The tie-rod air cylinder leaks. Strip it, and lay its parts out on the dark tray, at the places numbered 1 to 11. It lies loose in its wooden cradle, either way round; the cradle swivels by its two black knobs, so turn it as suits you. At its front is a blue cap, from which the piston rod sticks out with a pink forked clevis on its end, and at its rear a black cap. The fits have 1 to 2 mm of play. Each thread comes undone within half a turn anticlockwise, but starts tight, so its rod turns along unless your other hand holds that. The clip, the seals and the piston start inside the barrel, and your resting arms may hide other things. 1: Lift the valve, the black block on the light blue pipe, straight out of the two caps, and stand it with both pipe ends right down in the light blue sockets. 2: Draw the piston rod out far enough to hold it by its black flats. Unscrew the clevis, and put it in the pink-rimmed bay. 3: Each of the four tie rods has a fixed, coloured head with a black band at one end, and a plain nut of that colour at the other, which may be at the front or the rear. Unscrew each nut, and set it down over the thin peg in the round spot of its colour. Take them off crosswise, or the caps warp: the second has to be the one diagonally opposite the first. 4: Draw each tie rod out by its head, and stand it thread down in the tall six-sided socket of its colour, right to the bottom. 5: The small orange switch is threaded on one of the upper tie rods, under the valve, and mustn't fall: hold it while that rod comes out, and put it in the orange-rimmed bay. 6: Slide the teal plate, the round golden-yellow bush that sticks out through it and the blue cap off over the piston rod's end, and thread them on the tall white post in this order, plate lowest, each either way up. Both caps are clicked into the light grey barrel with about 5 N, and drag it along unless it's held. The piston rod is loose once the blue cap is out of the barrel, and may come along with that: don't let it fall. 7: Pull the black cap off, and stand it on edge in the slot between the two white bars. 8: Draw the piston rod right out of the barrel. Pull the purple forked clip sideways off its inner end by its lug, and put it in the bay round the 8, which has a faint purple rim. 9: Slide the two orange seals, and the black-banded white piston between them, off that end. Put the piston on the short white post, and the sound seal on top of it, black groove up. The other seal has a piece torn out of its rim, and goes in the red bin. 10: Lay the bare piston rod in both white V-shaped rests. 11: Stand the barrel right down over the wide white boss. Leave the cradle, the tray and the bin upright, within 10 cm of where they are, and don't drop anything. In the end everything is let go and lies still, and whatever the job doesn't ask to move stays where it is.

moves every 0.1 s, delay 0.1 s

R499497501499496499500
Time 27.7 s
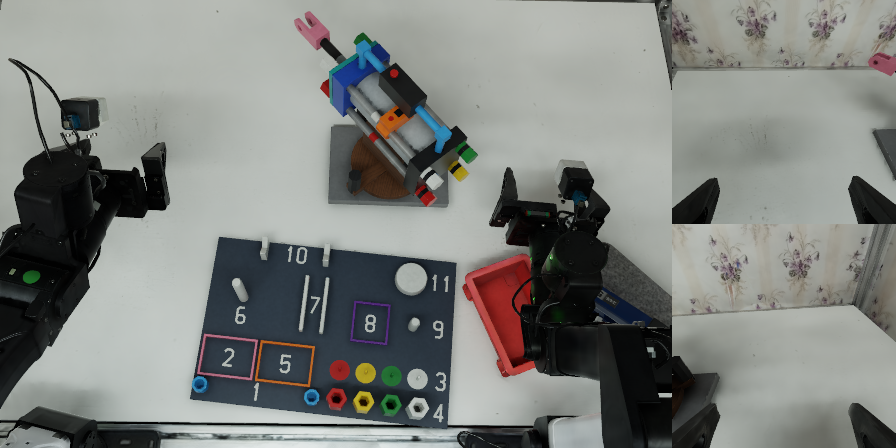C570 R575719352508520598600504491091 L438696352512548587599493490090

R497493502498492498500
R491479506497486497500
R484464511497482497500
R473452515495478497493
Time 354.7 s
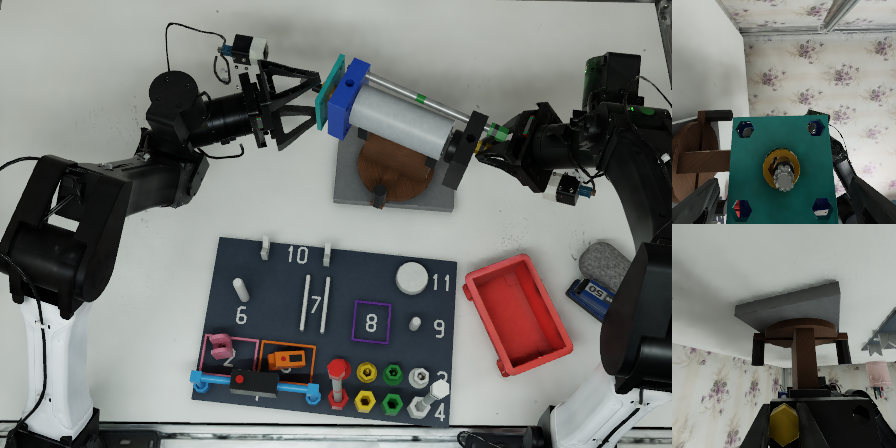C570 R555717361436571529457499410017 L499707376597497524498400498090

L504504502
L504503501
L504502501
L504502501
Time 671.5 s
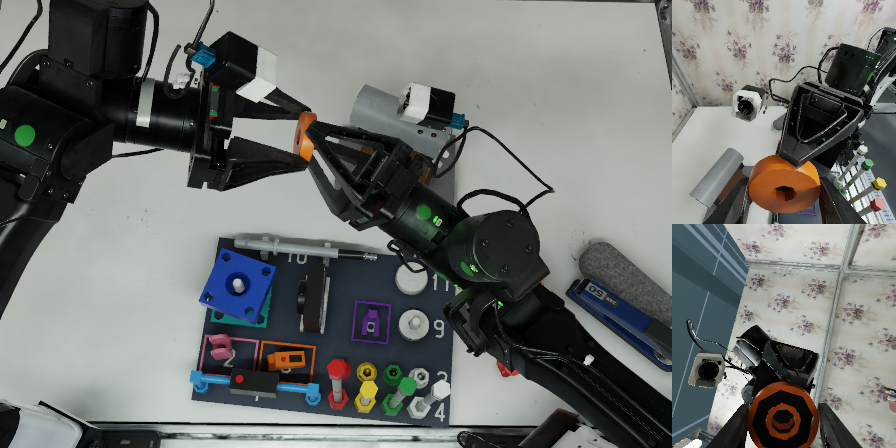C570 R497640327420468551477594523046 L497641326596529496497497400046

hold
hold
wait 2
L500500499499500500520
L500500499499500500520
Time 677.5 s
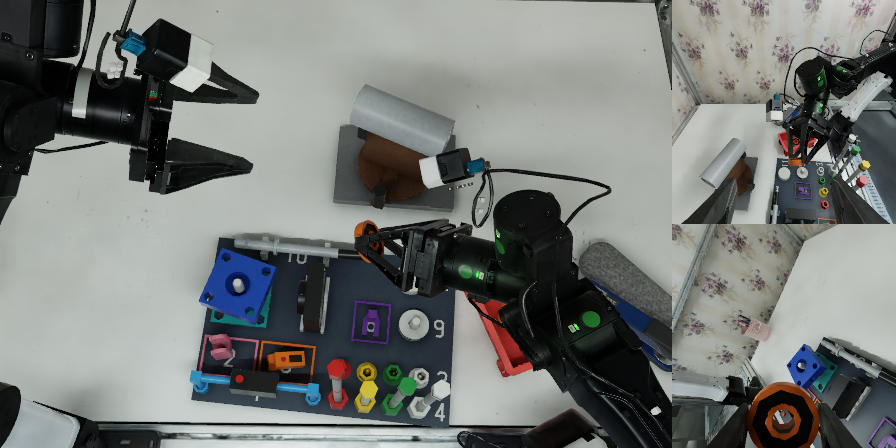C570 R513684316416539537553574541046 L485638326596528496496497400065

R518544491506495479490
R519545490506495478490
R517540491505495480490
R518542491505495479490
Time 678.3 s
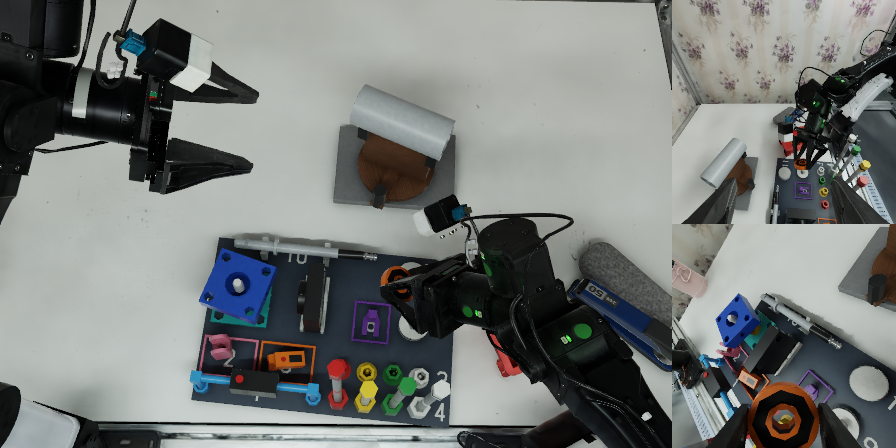C570 R522708310433565536572547550046 L485638326596528496497497400065

R514531493505495481490
R514531494505496480490
R514529496505496480490
R513529495504496481490
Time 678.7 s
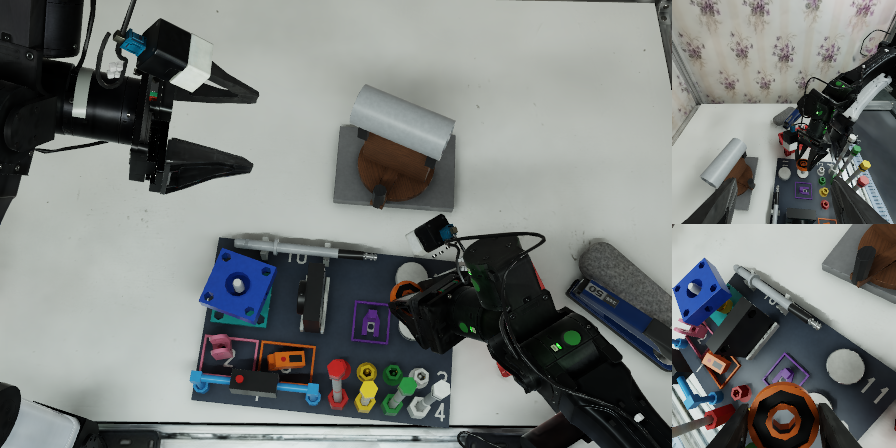C570 R526717308444575536577531556046 L485638326596528496497497400065

R513528496503497481490
R511525498503497483490
R509522498503497484490
R509519499503498486490
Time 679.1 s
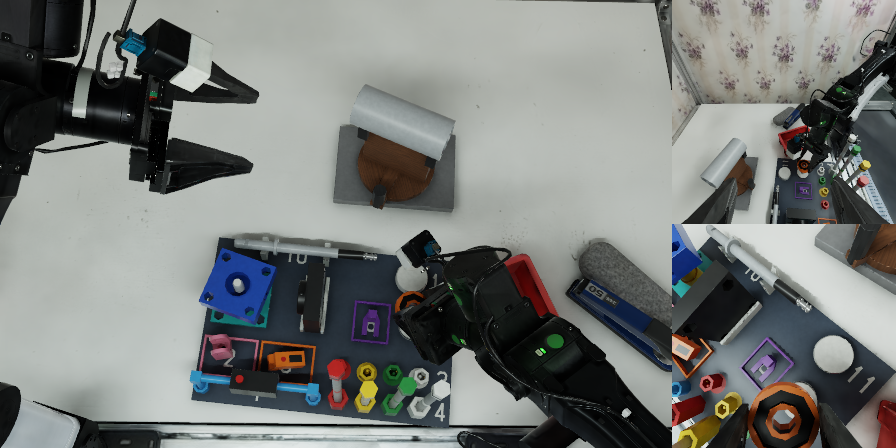C570 R528724306455582537579517559046 L485638326596528496497497400065

R507515499503498488490
R506513500503498489490
R505514500502498489490
R505514501502498488490
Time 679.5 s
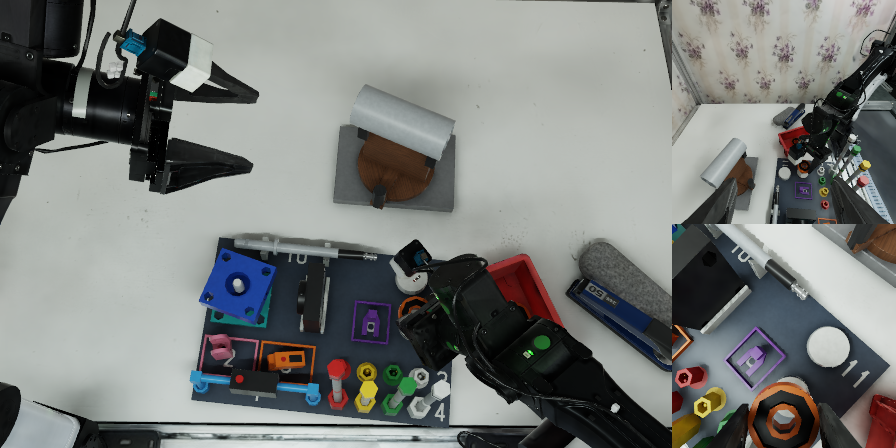C570 R529727305463585538579507561046 L485638326596528496497497400065

R504512501502499489490
R504508501502499492490
R503505502502500495490
R502503502501500497490
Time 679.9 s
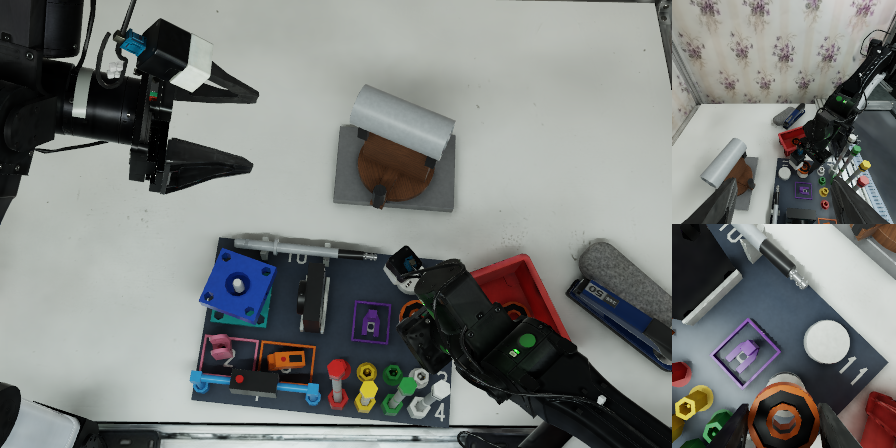C570 R530730305469587538578500562046 L485638326596528496497497400065

R501503501
R501503500
R501503500
R500503500
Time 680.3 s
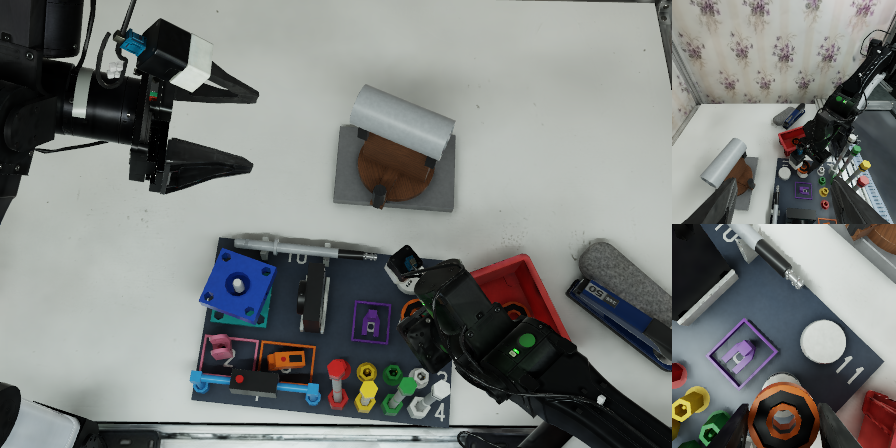C570 R530730305471587539579499562046 L485638326596528496497497400065

R500502500
hold
hold
hold
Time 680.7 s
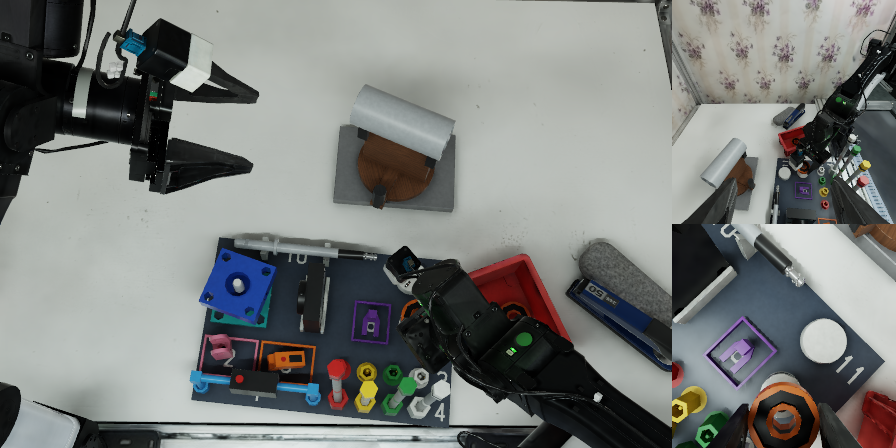C570 R530731305472588538578498562046 L485638326596528496497497400065

R500502499501500501490
R500504499
R500506498502500502490
R499504499503500503490
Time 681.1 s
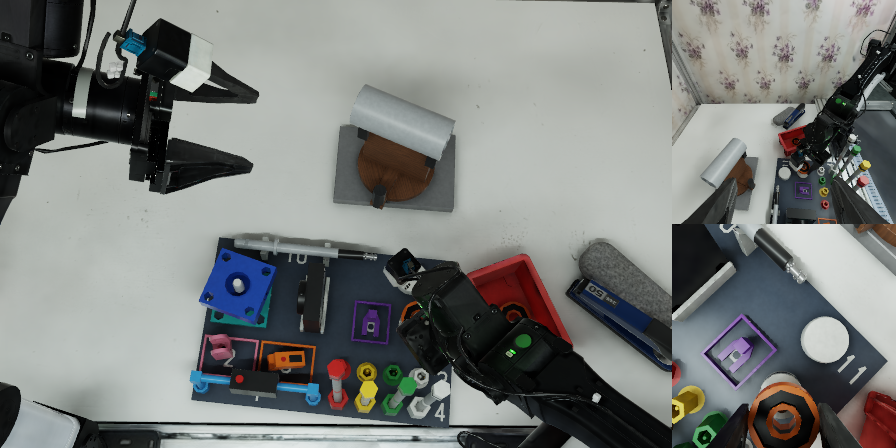C570 R531733305472588538578498563046 L485638326596528496497497400065

R498501500503501503490
R497498502502501503490
R497499503502501502490
R499502502
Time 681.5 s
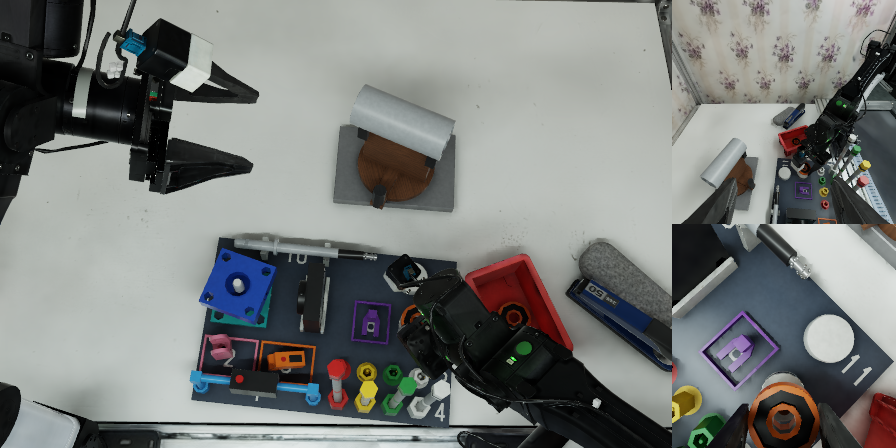C570 R531734304470587540577497563046 L485638326596528496497497400065

R500505501
R500506500
R499506501
R499506501
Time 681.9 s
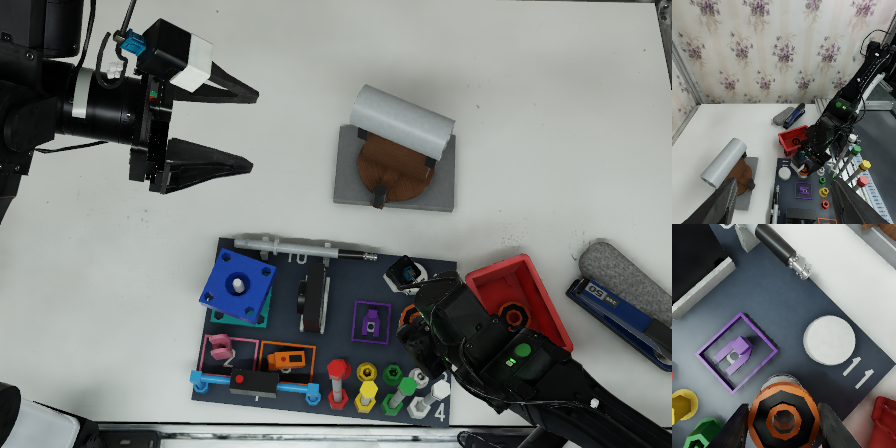C570 R530735305470586541578497563046 L485638326596528496497497400065

R500504501
R500502500
hold
hold
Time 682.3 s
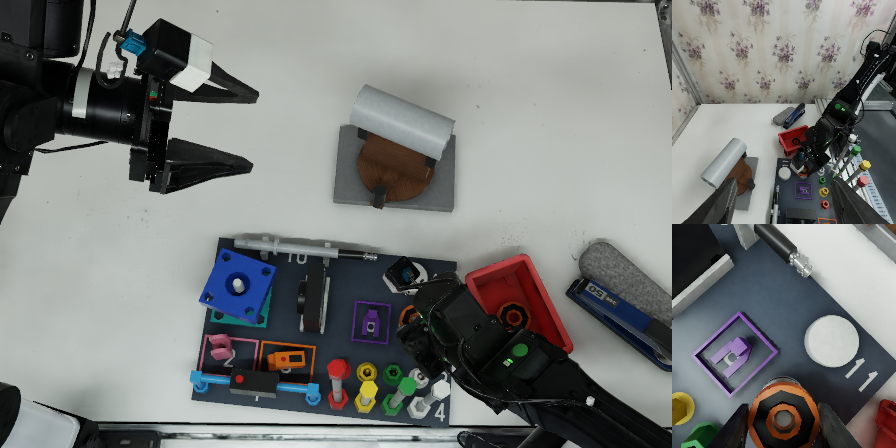C570 R530736305470586541578497563046 L485638326596528496497497400065

R500503500
R499506501
R499509501
R499510501499501502490
R499507501
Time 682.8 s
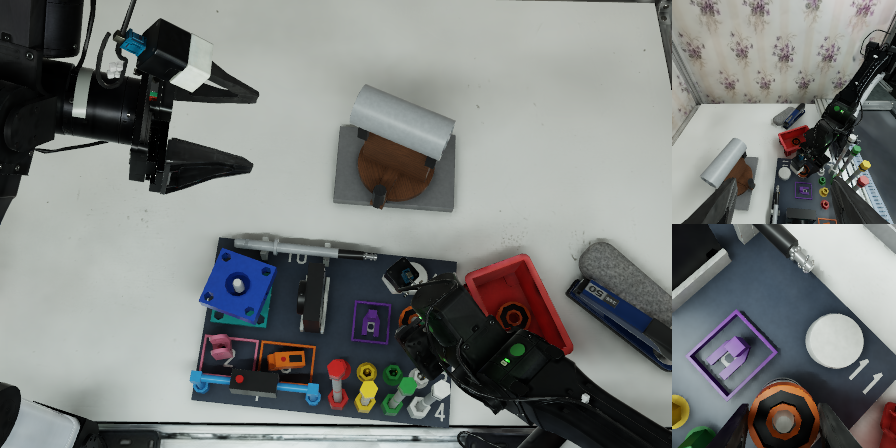C570 R530738305470586541578497563046 L485638326596528496497497400065

R499503501
R499502500
R499502500
R499502500
hold
hold
R499502500
R499502500
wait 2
R500502500499501501514 L489510500
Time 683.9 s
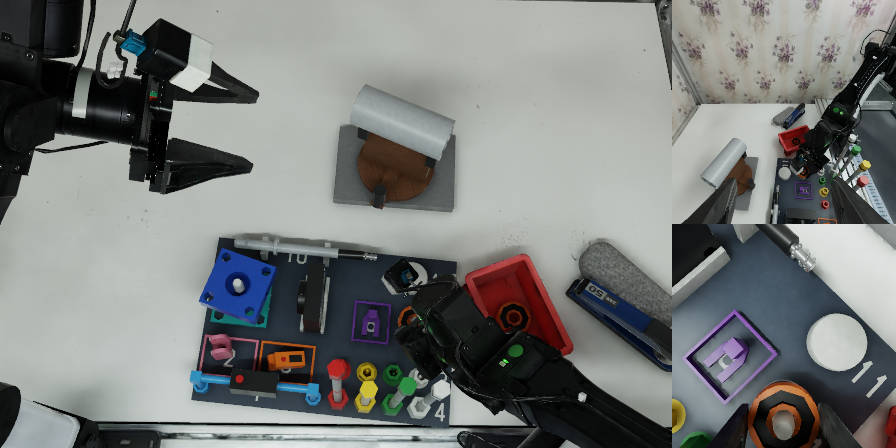C570 R530739305470586541578497563046 L485638326596528496497497400065

R499502500499501501514 L477520500
R499502500499501501514 L475521499
R501490497 L472519494
R502478495 L472518488502504498500
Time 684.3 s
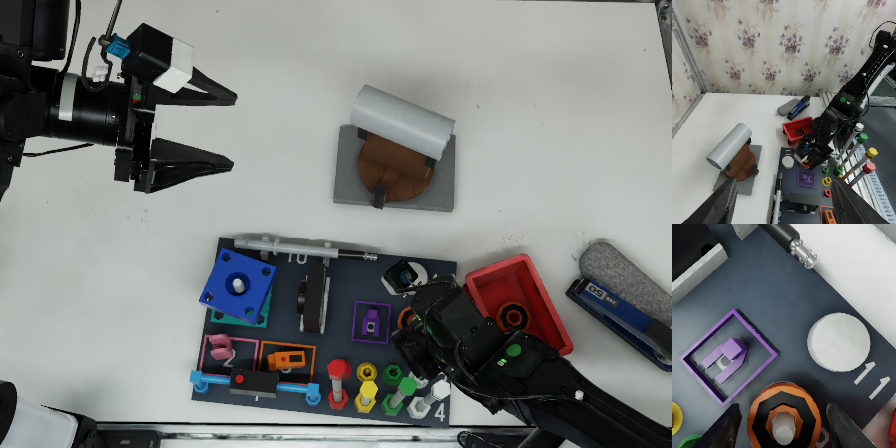C570 R530740305470586541578497563059 L479645330595531499500495400065

R502476495 L476516488501504497500
R502468495 L486509489500504497500
R505466493 L497502489500504497500
R505463499499501495500 L501498492499503497500
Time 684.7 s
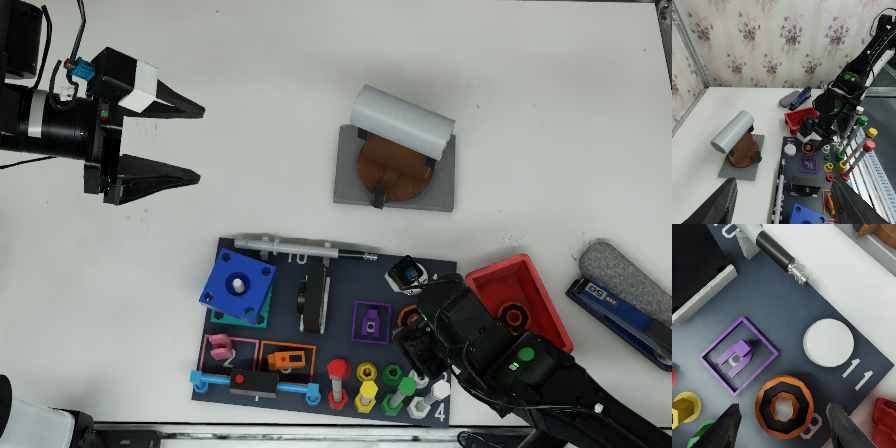C570 R530733305468585543578498562059 L471650329595532499500498400065

R504461506500501491500 L502498494498502497500
R503463514500501486500 L502497495497502497500
R504465519500501483500 L502497495497502497500
R505467520501501482500 L501497495498502497500
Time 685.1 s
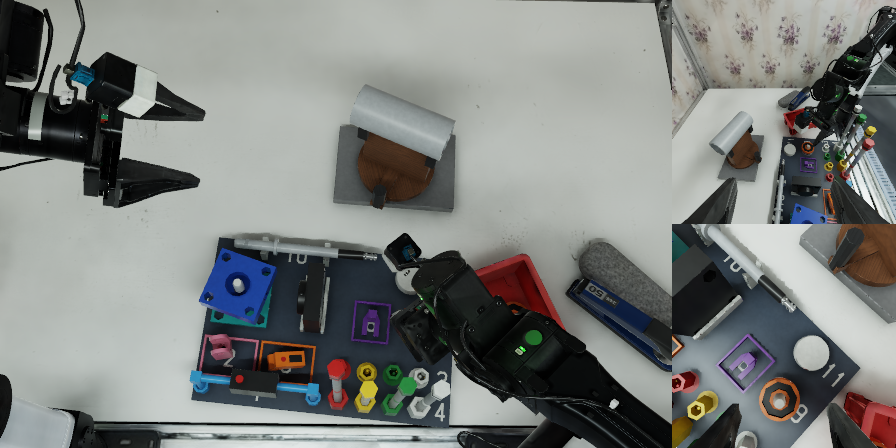C570 R529721309472586543579495561059 L471650328595531498499499400065

R504469523502500480509 L501497497
R504470526502500478509
R504473525502499478505
R502475527502499477510
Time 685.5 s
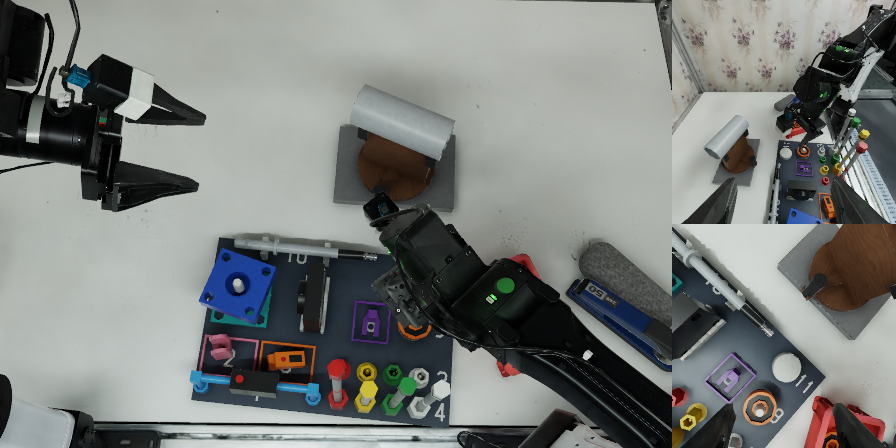C570 R526711318486588545578482560068 L471649327596529497497497400065

R502476527502498475510 L500500502
R502480523502498477506
R501480524502498476507
R502479525502498474507
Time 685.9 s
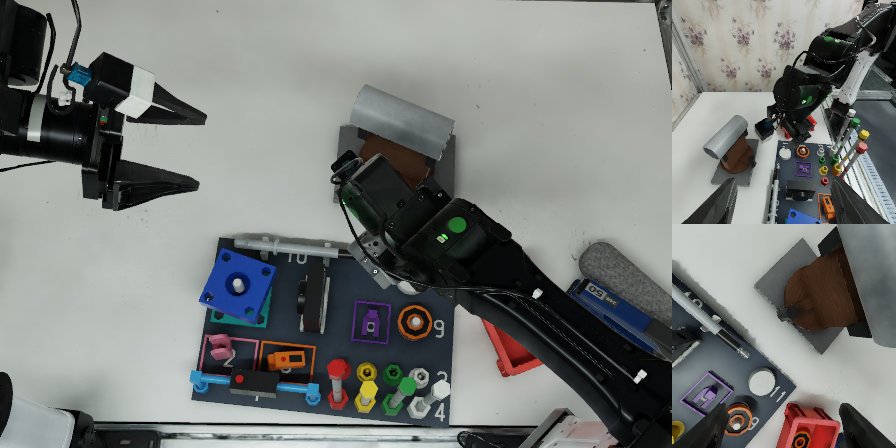C570 R523705329502589546574468559079 L471649327596529496497497400065

R502481521502498478500
R501482522502497475500
R502481523501497472500
R502483518501497477500
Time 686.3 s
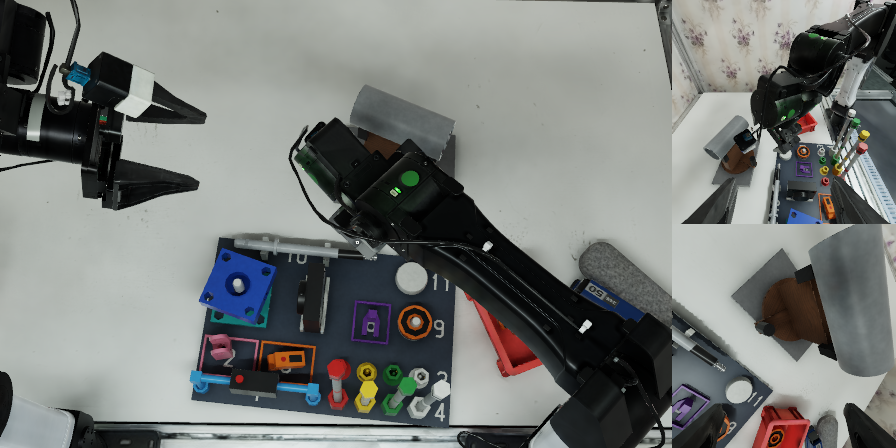C570 R520701339517586548566454559083 L471649327596528496497497400065

R504487518500496475500
R509488516499496472500
R506486515499496477500
R508492514499496477500
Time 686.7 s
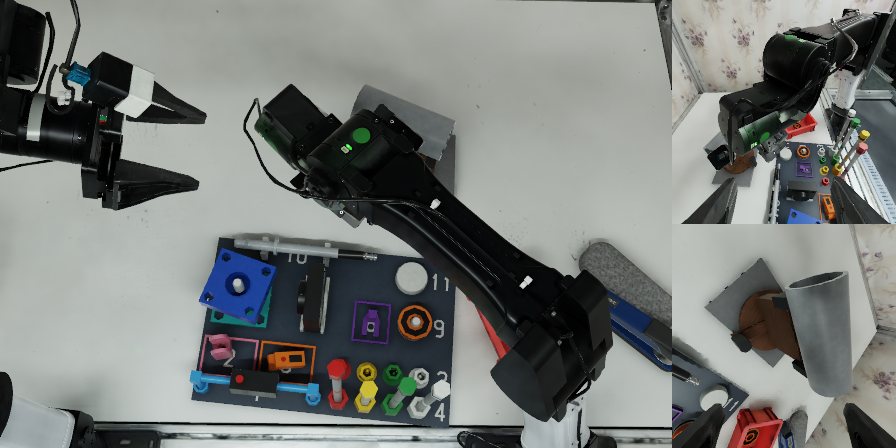C570 R517698346529582549558444560083 L471649327596528496497497400065

R513494510498496477500
R511493514499497478500
R511495512499497480500
R513497509498497482500
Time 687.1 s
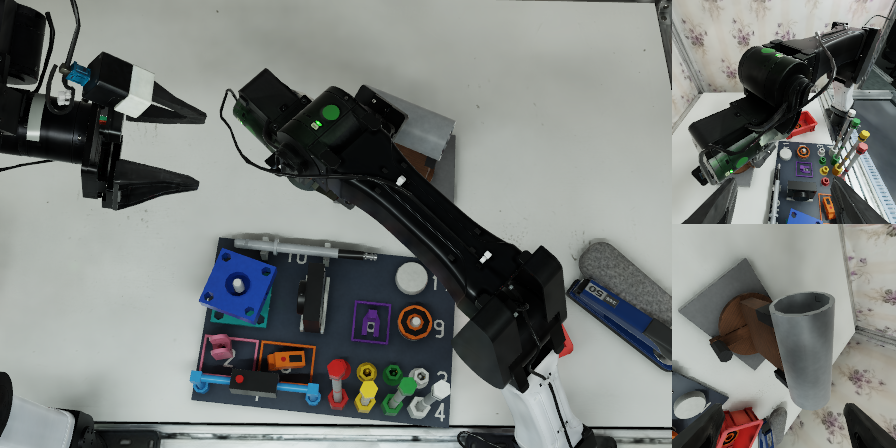C570 R516698353540577550547436561083 L471649327596528496497497400065

R514496506498497484500
R513495506499498486500
R513496507499498487500
R512497507499498487500
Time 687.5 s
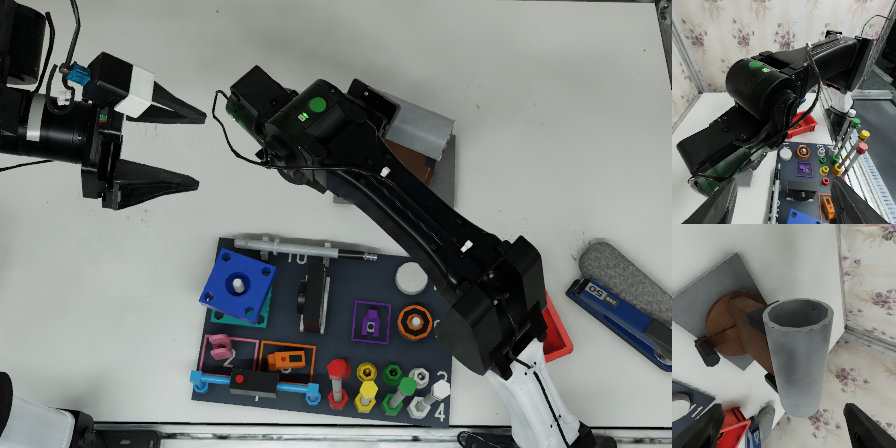C570 R516699356546573550539432562083 L471649327596528496497497400065

R512498507499498487500
R511497505499499488500
R510495502499499490500
R510494500499499491500
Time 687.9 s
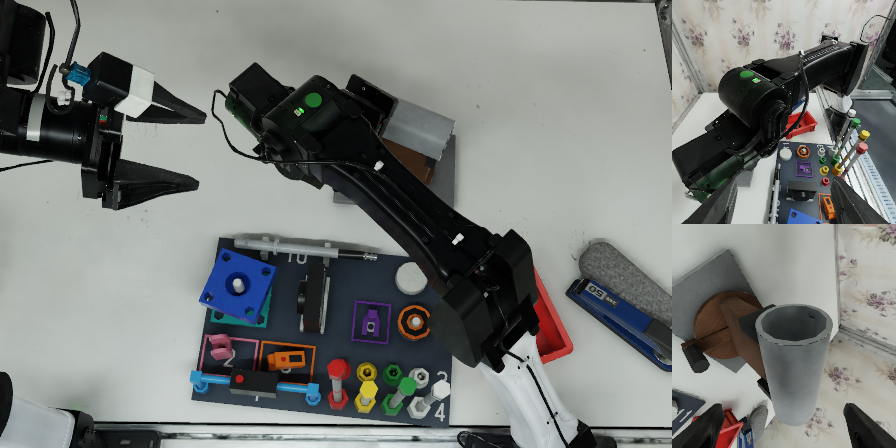C570 R517701359549571551535430563083 L471649327596528496497497400065

R510493499499499492500
R510493498499499493500
R510494498499499493500
R508495498499499494500
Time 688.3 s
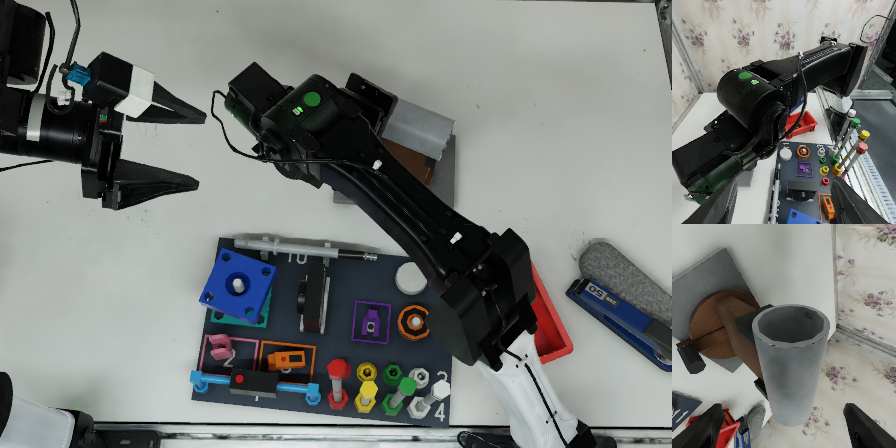C570 R517700359550570551533430563083 L471649327596528496497497400065

R506496499499500496500
R503497499
hold
R501502499
